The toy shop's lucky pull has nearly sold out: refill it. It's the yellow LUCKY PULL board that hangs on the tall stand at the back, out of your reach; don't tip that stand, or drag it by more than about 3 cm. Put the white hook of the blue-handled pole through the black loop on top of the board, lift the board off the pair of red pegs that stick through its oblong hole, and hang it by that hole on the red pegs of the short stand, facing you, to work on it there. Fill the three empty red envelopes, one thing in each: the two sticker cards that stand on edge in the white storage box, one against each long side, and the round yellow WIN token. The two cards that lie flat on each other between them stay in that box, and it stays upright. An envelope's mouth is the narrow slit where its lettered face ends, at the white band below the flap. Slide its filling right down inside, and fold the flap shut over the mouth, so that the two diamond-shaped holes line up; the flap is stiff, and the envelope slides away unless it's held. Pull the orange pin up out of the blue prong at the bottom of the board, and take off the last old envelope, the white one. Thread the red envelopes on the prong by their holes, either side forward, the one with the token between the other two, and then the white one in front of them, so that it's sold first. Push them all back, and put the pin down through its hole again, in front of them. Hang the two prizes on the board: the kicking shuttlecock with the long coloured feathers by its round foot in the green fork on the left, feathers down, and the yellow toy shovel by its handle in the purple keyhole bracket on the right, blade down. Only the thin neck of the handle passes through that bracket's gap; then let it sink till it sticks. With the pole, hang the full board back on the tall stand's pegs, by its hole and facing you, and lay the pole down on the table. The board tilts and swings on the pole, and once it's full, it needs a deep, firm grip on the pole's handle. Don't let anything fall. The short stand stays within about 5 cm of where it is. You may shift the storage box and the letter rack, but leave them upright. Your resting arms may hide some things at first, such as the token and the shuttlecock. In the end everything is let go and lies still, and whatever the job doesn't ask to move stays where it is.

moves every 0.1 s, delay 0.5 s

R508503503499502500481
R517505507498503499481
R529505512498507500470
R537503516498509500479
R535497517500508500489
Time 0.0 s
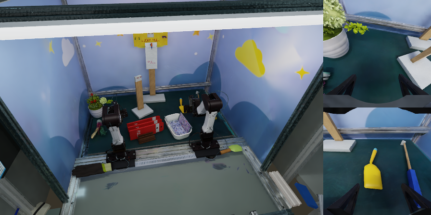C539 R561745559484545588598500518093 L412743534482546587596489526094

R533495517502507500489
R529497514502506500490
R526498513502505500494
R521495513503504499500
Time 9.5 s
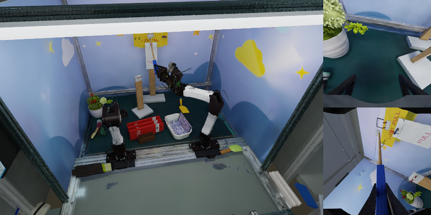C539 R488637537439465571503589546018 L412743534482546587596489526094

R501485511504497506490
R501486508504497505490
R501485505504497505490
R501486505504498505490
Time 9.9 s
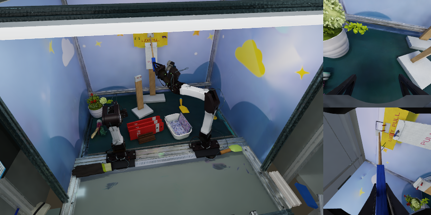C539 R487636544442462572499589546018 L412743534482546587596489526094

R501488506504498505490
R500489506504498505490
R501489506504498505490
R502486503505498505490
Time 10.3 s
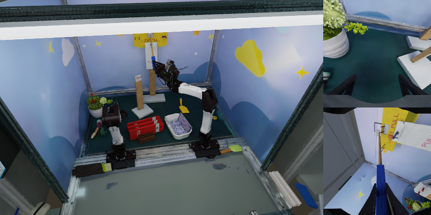C539 R486636549443461572498589546018 L412743534482546587596489526094

R503484500505498505490
R503483497505498505490
R503484497505498505490
R503485497504498505490
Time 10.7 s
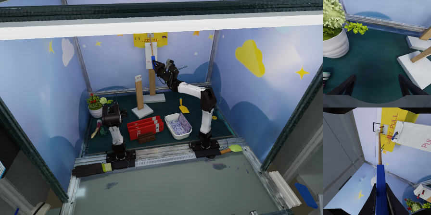C539 R486637552442461572498589546018 L412743534482546587596489526094

R503485497504499505490
R503487497504499504490
R502491498503499503490
R501496499
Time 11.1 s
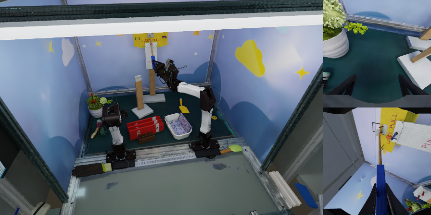C539 R485637553442461572497589546018 L412743534482546587596489526094

hold
hold
R499502500
R499502500
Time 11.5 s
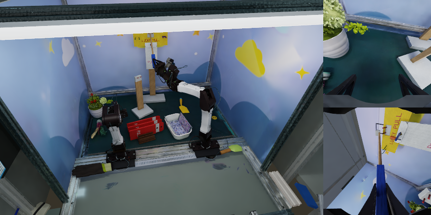C539 R486634552443457570494587549018 L412743534482546587596489526094

R499502501
hold
hold
hold
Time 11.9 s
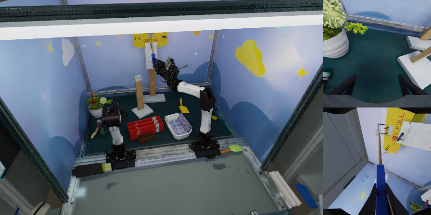C539 R486633552443455569492586550018 L412743534482546587596489526094

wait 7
R499502506499500499490
R498502512498500498490
R499502517
R499502518
R498503512
R497503509
R497503508
R498502509
R499502507
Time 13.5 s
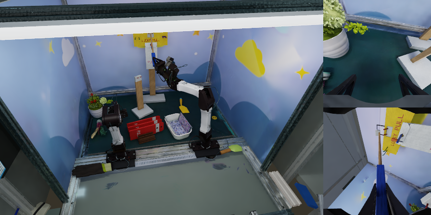C539 R486633556443456570493587549018 L412743534482546587596489526094

R499501507500500500490
R499499506
R500497508501501501490
R501497507
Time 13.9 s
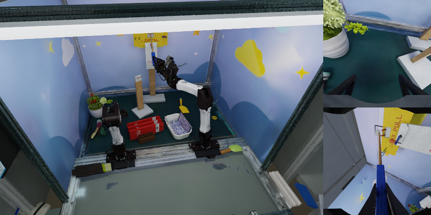C539 R486633559443457570494587549018 L412743534482546587596489526094

R501498504
R501499501
hold
hold
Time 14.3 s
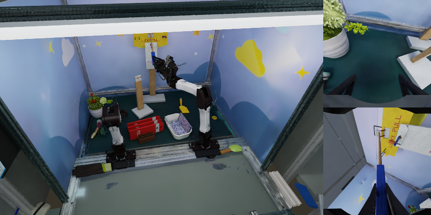C539 R485633561443457570494587549018 L412743534482546587596489526094

hold
hold
hold
hold
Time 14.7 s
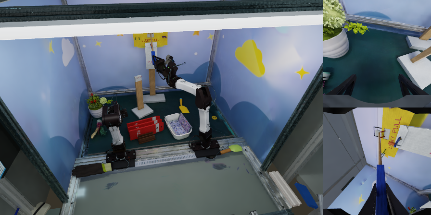C539 R485633563444456570494587549018 L412743534482546587596489526094

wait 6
R500497501499500500490
R500496502498499499490
R500493502
R499493502498500498490
R496495502497499497490
R495496502497499496490
R495494501497500497490
R495492500497500497490
R496487499499500498490
R499482497501499500490
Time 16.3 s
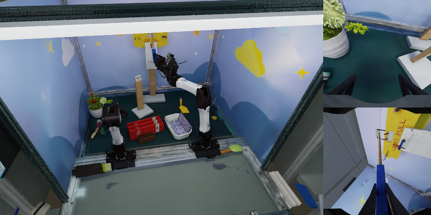C539 R487628563444455570492586550018 L412743534482546587596489526094

R500486497
R499492496
R498497498
R497499499
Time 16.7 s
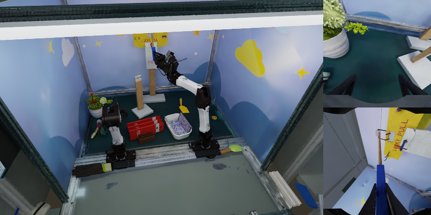C539 R486625563444457570493587548018 L412743534482546587596489526094

R498498498
R498498498
R498498498
R498498498
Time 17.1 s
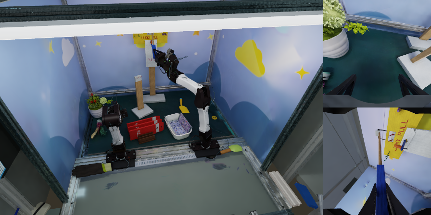C539 R487621563444455570492587549018 L412743534482546587596489526094

R499498498
R499499498
hold
hold
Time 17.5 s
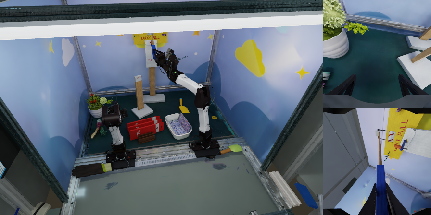C539 R487621563444456570493587549018 L412743534482546587596489526094

hold
hold
hold
hold
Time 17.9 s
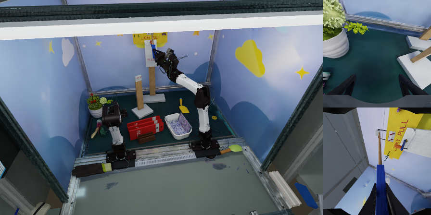C539 R486620563443456570493587549018 L412743534482546587596489526094

R501499495
R503499489
R504498484
R506497479
R509491474
R512487472501501502490
R513487470501502502490
R512490469
R512494466
R512496464
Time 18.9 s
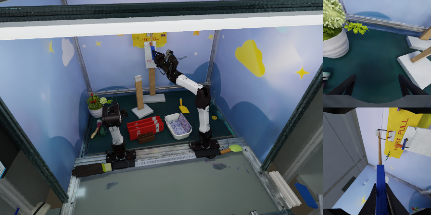C539 R485623560442458570494588548018 L412743534482546587596489526094

R513497462
R515496462500502502490
R521502464500501502490
R525509467499501502490
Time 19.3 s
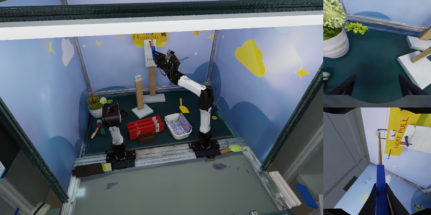C539 R487620553442457569493587549018 L412743534482546587596489526094

R530516470498499501490
R532519472498498502490
R526512479499498502490
R525512477499496503490
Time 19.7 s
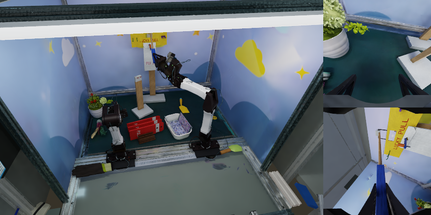C539 R487620541441457569493587548018 L412743534482546587596489526094

R524515474498494503490
R519516478498494502490
R519515474497492503490
R519517472497491502490
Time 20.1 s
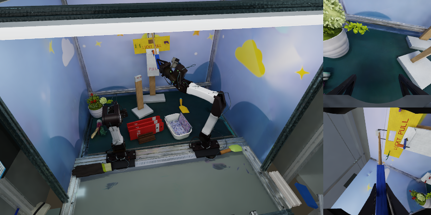C539 R495627530439461569495589546018 L412743534482546587596489526094

R515519476496492501490
R516521474496492500490
R515523472495491500490
R511525477495492499490
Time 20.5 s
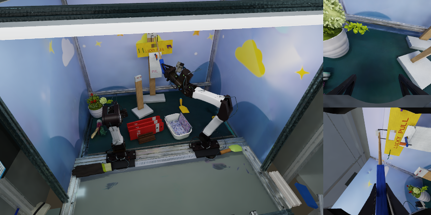C539 R502631524437462567493589545018 L412743534482546587596489526094

R511526475494491499490
R511528473494491498490
R508527477494492498490
R508530476494491498490
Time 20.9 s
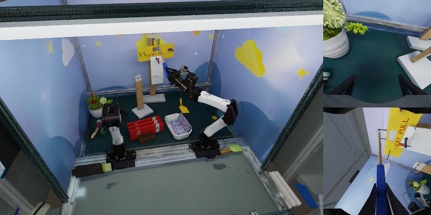C539 R508635516433462563489590543018 L412743534482546587596489526094

R507533476493490498490
R505532480493492497490
R502535480493491497490
R501537479493490497490
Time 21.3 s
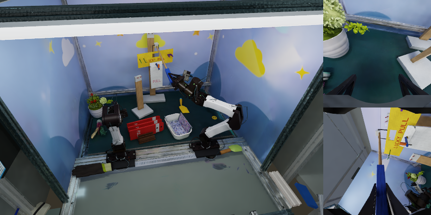C539 R513641508427465559487591539018 L412743534482546587596489526094

R499535484493491497490
R496539486493491497490
R495539487493491499490
R494533490495492500490
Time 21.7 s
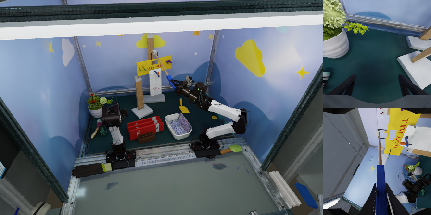C539 R516648500422468554485593534018 L412743534482546587596489526094

R493531492495493500490
R495524494496493503490
R493518499497494504490
R491513504498495504490
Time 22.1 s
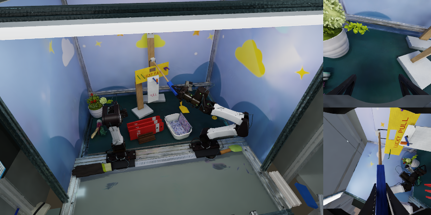C539 R517657495417472548485595529018 L412743534482546587596489526094

R489503511499497505490
R489498515500499506490
R489496516500499506490
R490494515501499507490
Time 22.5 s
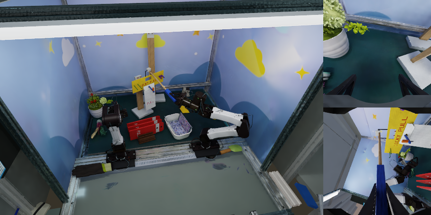C539 R514668493413479544488597523018 L412743534482546587596489526094

R495491509501499507490
R497488507502499507490
R499485506502499508490
R499485508503500508490
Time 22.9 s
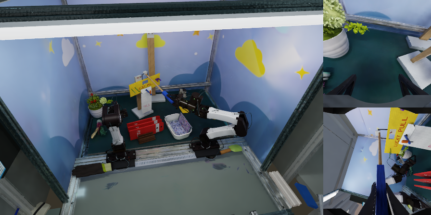C539 R509674496411482541489597520018 L412743534482546587596489526094

R499486507502500507490
R500484506502500507490
R500482506502500507490
R500481507502501507490
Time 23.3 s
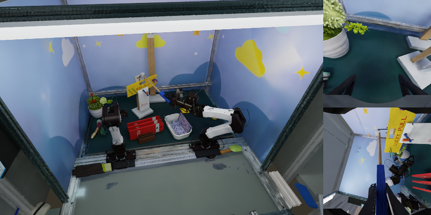C539 R505677501410484540491598518018 L412743534482546587596489526094

R500481507503501508490
R502481504503501508490
R504481502503501508490
R505481501502501507490
